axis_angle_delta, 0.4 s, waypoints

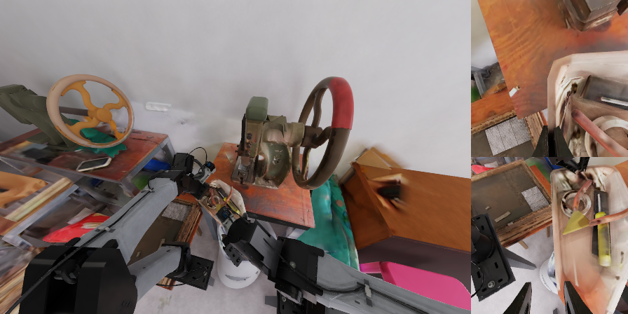R 108 74 158, 35 63 -69, 87 -49 -1, 34. L 272 233 123, 49 -14 -86, -39 -92 -8, 7. Camera -26 18 644, 70 17 -69, 23 -97 0

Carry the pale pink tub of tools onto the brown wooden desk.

right position: 0.0 -0.1 -0.3; rotation: 0.01 -0.55 -0.83 0.7; gripper: 3.4
left position: -1.2 -1.5 -2.3; rotation: -0.58 0.77 -0.26 5.7; gripper: 0.0
